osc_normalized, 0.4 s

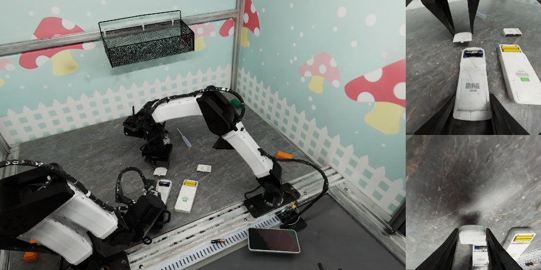R 295 5 39, -3 -6 -100, -55 -83 7, 45. L 141 77 13, 69 -46 -56, -57 -82 -1, 52. Camera -416 156 759, 71 -33 -63, -43 -90 -1

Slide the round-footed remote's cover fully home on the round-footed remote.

[-0.238, -0.028, -0.026, -0.051, -0.096, -0.005, 0.27, 0.000, 0.000, 0.000, 0.000, 0.000, 0.000, 0.74]
